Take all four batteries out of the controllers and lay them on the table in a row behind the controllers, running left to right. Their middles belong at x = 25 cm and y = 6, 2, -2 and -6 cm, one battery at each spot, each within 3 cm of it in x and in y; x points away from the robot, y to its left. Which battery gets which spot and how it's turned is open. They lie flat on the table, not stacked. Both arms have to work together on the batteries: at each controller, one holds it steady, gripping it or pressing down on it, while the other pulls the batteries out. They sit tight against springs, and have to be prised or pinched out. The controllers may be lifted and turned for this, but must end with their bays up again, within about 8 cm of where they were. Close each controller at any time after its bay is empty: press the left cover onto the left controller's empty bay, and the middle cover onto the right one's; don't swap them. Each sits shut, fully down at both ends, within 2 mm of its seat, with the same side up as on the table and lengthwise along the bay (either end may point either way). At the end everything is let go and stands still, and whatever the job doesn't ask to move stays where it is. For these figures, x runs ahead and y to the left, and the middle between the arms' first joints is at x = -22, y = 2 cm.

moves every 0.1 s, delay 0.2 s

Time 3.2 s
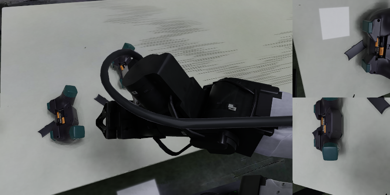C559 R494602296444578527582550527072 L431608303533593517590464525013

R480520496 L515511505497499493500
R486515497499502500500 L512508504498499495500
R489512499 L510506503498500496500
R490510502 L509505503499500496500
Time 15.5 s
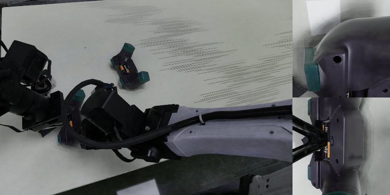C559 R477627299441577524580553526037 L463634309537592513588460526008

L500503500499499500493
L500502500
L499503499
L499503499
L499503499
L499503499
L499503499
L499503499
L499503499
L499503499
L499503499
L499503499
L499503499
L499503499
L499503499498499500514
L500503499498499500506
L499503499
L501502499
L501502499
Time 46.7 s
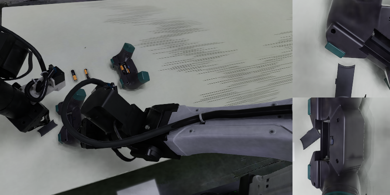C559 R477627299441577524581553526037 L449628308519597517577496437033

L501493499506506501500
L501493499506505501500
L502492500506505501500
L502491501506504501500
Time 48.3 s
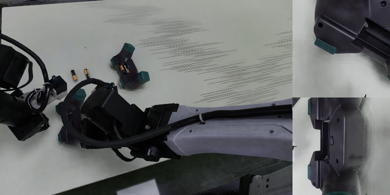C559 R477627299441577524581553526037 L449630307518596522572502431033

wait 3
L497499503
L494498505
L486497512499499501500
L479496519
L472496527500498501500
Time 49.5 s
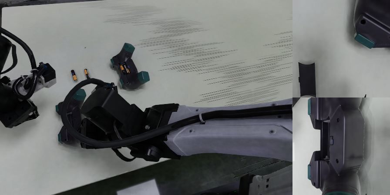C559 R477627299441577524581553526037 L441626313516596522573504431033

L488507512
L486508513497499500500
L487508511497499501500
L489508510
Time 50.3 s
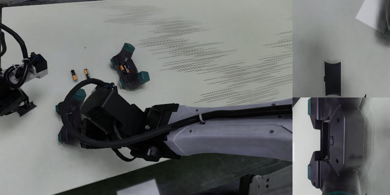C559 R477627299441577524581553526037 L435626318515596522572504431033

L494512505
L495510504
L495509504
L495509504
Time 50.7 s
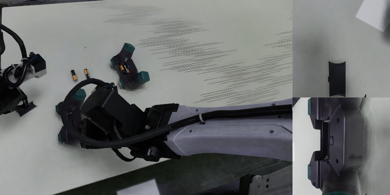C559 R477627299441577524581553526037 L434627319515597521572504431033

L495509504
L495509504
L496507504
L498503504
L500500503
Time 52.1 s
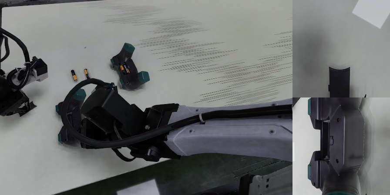C559 R477627299441577524581553526037 L433634320515598516573500431033

L496511499498500503500
L496511499498500503500
L496508500
L496507500
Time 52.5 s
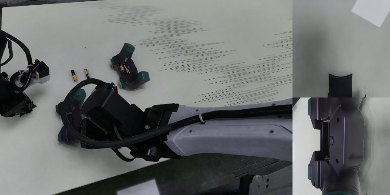C559 R477627299441577524581553526037 L433637320515598514572499431033

L496506500
L496508497498500503500
L496510494497500503500
L496508494497500503500
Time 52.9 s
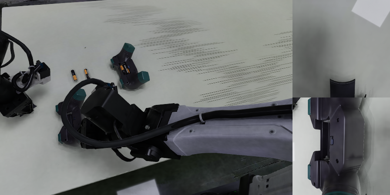C559 R477627299441577524581553526037 L433638321515598514572499431033

L496506495498500503500
L496506495498500503500
L496506495498500503500
L496506495498500503500
L496506495498500503500
L496506495498500502500
L497505495
L497505495
L497505495
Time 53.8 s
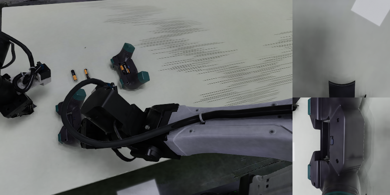C559 R477627299441577524581553526037 L433639321515598514572499431033

L497505495
L498505495
L498505495
L498505495
L498505495
L498505496
L498505496
L498505496498499501495
L498505496498499501495
L498504495498499501490
L499504495498499501490
L499504496498499501490
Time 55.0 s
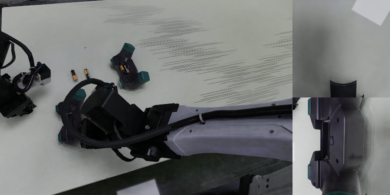C559 R477627299441577524581553526037 L433639321514598514572500430027

L500504496498500500490
L500504496498500500490
L500504496498499500495
L500504496498499500495
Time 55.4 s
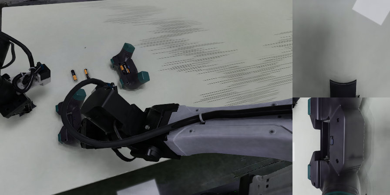C559 R477627299441577524581553526037 L432639321513598514572500430021

L501498498500499499495
L502492501502499499505
L502486501503499499500
L502480500504499499500
L502480501504499499500
L502480502504499498500
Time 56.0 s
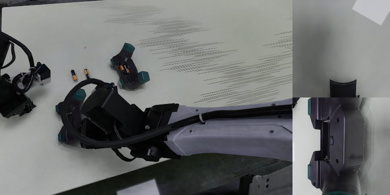C559 R477627299441577524581553526037 L432639321513598514572500430021

L503480504505499498500
L503480505505499498500
L503480504505499498500
L504481505505499498500
L504481506505499497500
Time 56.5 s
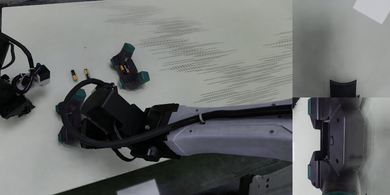C559 R477627299441577524581553526037 L432639320512598513572501431021

L505483507505500497500
L505487506504500497500
L505492505503500497500
L504496504501500497500
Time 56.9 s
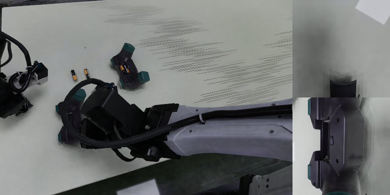C559 R477627299441577524581553526037 L431636320511598516573503431021

L503497503
L502497504
L501497505
L500497505
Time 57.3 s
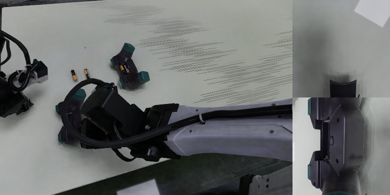C559 R477627299441577524581553526037 L432635320513598516573502431021

L500498504
L500499502
hold
hold
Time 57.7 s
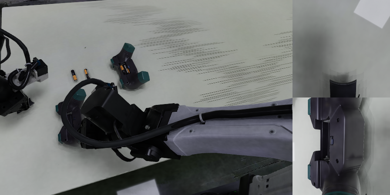C559 R477627299441577524581553526037 L433634321514598517573501431021

hold
L500497500
L500492500
L502482500500498500500
L503472501501496499500
L505463502501494498500
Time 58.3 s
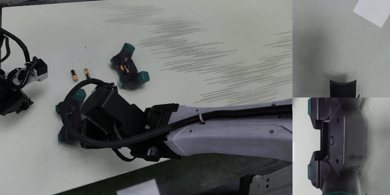C559 R477627299441577524581553526037 L433633320514598515573500432021

L507457503502492497500
L510463503501489496500
L513471501500486495500
L515484498498481493500
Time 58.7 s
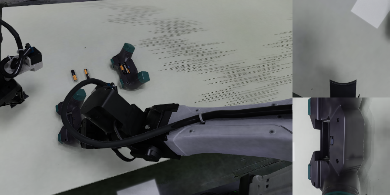C559 R477627299441577524581553526037 L433623320514598515578498437021

L518491497497478492500
L520495496496476491500
L521496495495475491500
L522497493495475490500
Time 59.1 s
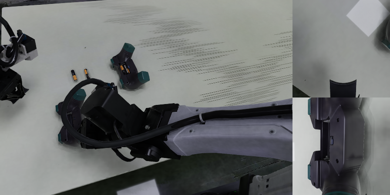C559 R477627299441577524581553526037 L435618320517597515588492453021

L522497492495474490500
L526501489494474490500
L530507487493474490500
L538514483492475490500
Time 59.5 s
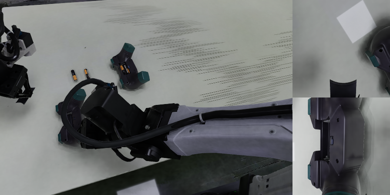C559 R477627299441577524581553526037 L441616319522596516596482478021

L540517481492476491500
L533514481493480493500
L527513483494483495500
L522513485495485496500
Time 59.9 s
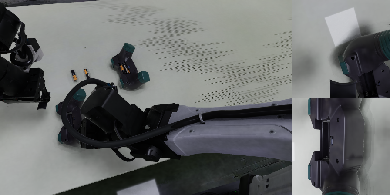C559 R477627299441577524581553526037 L452619316527595517596472501021

L520514486495488497500
L517514486495490498500
L512512488496493498500
L509512489497495499500
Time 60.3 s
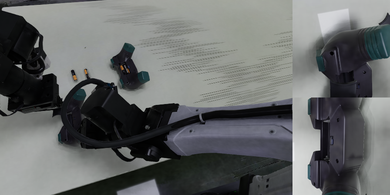C559 R477627299441577524581553526037 L459621314529594518593468516021

L508512489497496500500
L509512489498497500500
L509513489498497500500
L506512489498498500500
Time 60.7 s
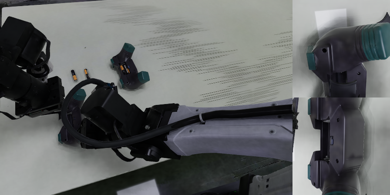C559 R477627299441577524581553526037 L462623313530594518591466523021

L503511490
L502511491
L502510491
L502509491
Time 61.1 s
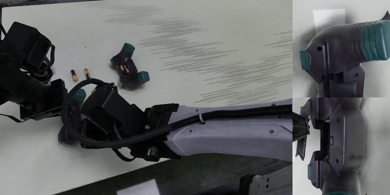C559 R477627299441577524581553526037 L463624312531593519590465525021

L502509491
L502508491
L502508491
L502508491
L501506493
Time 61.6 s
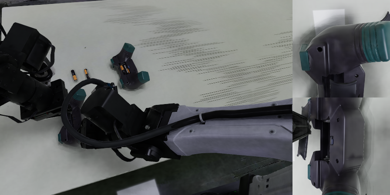C559 R477627299441577524581553526037 L463625312531593519590465526021

L500503497
hold
hold
hold
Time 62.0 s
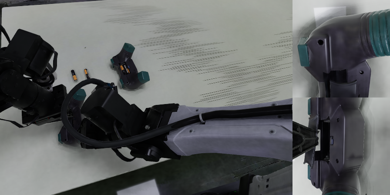C559 R477627299441577524581553526037 L464627310530594517591466525021

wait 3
L499503500499500501500
L499505499498499501500
L499508499498499502500
L499511498497499502500
L498513498496499502500
L497515498495499502500
L497516498495499502500
L497516498495499502500
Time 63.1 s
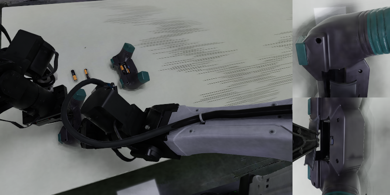C559 R477627299441577524581553526037 L464626310530594517591466525021

L497517498495499502500
L497517498495499502500
L496517498495499503500
L496516499496499503500
L497516500496499502500
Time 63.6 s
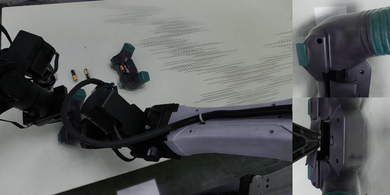C559 R477627299441577524581553526037 L464627310530594516591466525021

L498516500496499501500
L498516500499498503500
L498516499502497504500
L498516496504496505500
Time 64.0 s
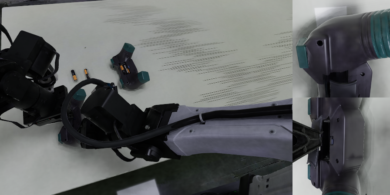C559 R477627299441577524581553526037 L464628310530594517591466525021

L497512496506495505500
L496509495503496505500
L496509495499497504500
L496508497498498503500
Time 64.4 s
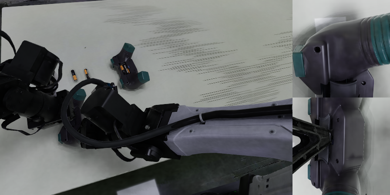C559 R477627299441577524581553526037 L465630311527593526591466524022

L496508497497498502500
L497508497497499502500
L497508497497499502500
L497508497498499502500
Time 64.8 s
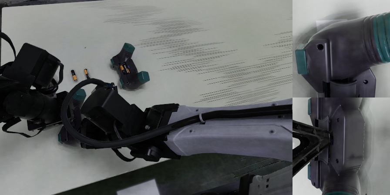C559 R477627299441577524581553526037 L465630310526593527591467525022

L497507497
L498507497
L498507497
L499507496
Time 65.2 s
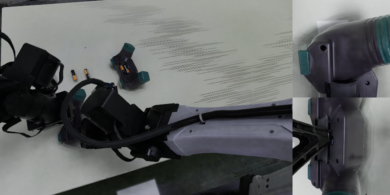C559 R477627299441577524581553526037 L464630311525593527591468526022

L499506497
L501505498
L501503499
hold
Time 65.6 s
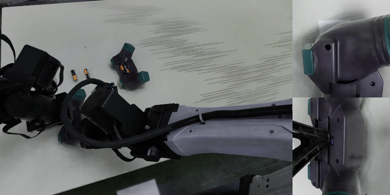C559 R477627299441577524581553526037 L464631310524593527591469527022

hold
L501501499499501500514
L501501499499501500508
hold
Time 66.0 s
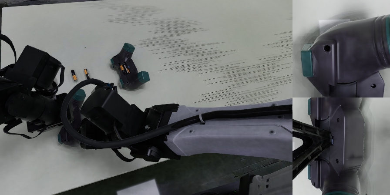C559 R477627299441577524581553526037 L463632310523594526591470527024

L504500501
L503500501
L503500501
L503500501
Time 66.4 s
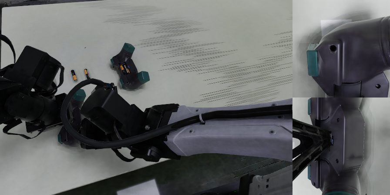C559 R477627299441577524581553526037 L463632310522594526591471528030

L503494502502501498500
L503489504504501498500
L503485504505501498500
L503482505505501497500
L503482505505501497500
L503482505506501497500
L503482505506501497500
L503482505505501497500
L503482505505501497500
L503482505505501497500
L503482505505500498500
L501485505505500499500
L500490504504499500500
L499496503
L499499502
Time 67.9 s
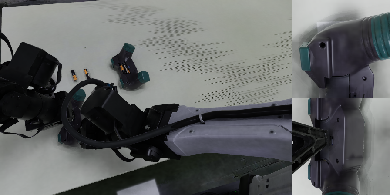C559 R477627299441577524581553526037 L464628310525592529591467526030

L499500502
L499499502
hold
hold
L499500501500499500471
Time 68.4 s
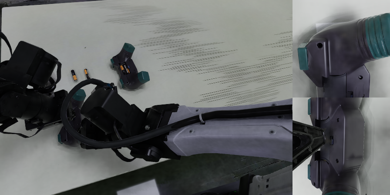C559 R477627299441577524581553526037 L464627310526592529591467525030

L499500501500500500471
L499500501500500500493
hold
hold
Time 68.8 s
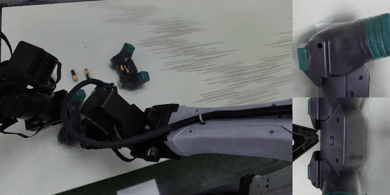C559 R477627299441577524581553526037 L464627310526592529591467525000

hold
L498504498498500501500
L497509494496500502500
L498512495495500501500
L499515495495500501500
L500517496494500501500
L501520496494500501500
L500521494493501501500
L500520493493501501500
L500517493494501501500
L500516494495500500500
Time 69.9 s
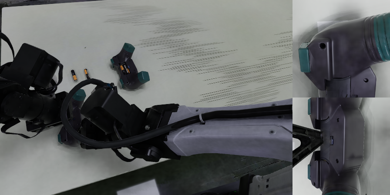C559 R477627299441577524581553526037 L464630310525593527591468526000

L500514494495500500500
L500514494495501500500
L499507495497500500500
L498499497498500501500
L496489496501499501500
L494479496503498501500
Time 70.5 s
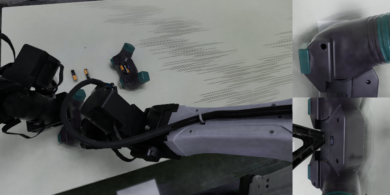C559 R477627299441577524581553526037 L464630310525593527591468526000

L493474498505498501514
L492474498505498502511
L494484499503498502507
L495492500
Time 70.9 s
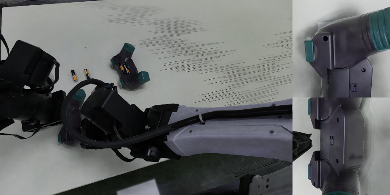C559 R477627299441577524581553526037 L463625309524593529591468526009

L497495500
L497495500
L497495500
L498495500
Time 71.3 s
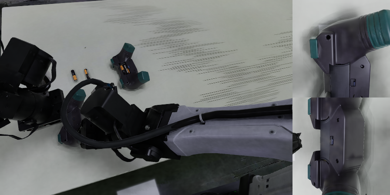C559 R477627299441577524581553526037 L462624309523592531591469526012

L498495500
L499496501
L500497501
hold
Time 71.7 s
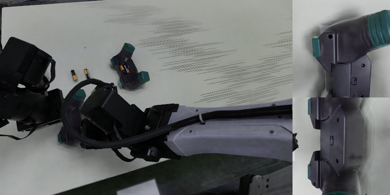C559 R477627299441577524581553526037 L462623308522592531591469526012

hold
hold
hold
hold
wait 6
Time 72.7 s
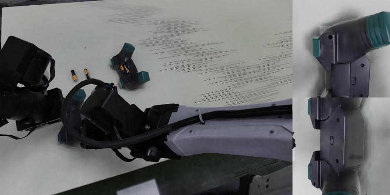C559 R477627299441577524581553526037 L462622308522592531591469527012

R500500501500500500514
R500500501500500500505 L500499500
R500500500500500500510 L499497500500499499500
R500500499500500500506 L498495501500498498500
R500500500500500500521 L499493501500498497500
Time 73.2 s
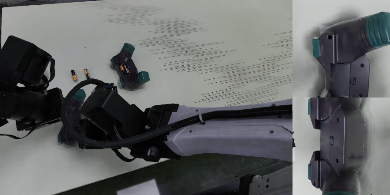C559 R477627299441577524581553526046 L462622309522592531591469527012

R500500500500500500517 L500491501499497496500
R500500500500500500524 L499490501499497496500
R500500500500500500517 L498491502499496495500
R501496500500500500508 L498491502499496495500
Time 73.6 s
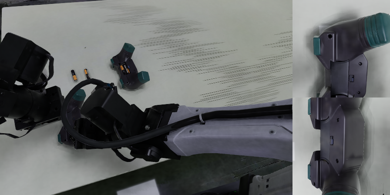C559 R477627299441577524581553526071 L461620309522592531591469529012

R503493499 L499491501499497495500
R505483498 L499491501499497495500
R505472498 L499490501499497495500
R506459499502500505500 L501490503499497494500
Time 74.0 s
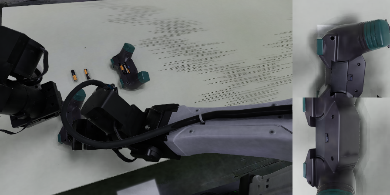C559 R479628298443579523582551525083 L460618309523592532589467532012

R505453500502500506500 L503491504499497494500
R508454507502499506500 L510493510499497494500
R510457515502499506500 L515495515499496495500
R514466526502498506500 L524500521498497495500
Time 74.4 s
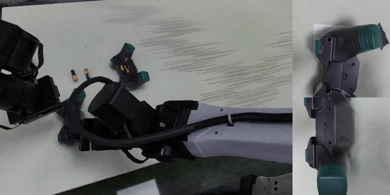C559 R484621296445581522583550525083 L460614310525591533586464535012

R516473530502496506500 L528510523495497496500
R512478525502494505500 L527516517493498497500
R513482523502493505500 L527516518494498498500
R514483525502492505500 L528514520495498498500
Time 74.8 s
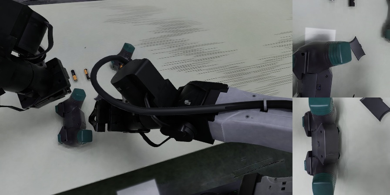C559 R492615305445580525584550522083 L466610319528589536583459538012

R515483527502493505500 L530514521495498498500
R516483528503492505500 L530516521495498498500
R515482530503491506500 L529516522495498498500
R514482530503491506500 L528517521495498498500
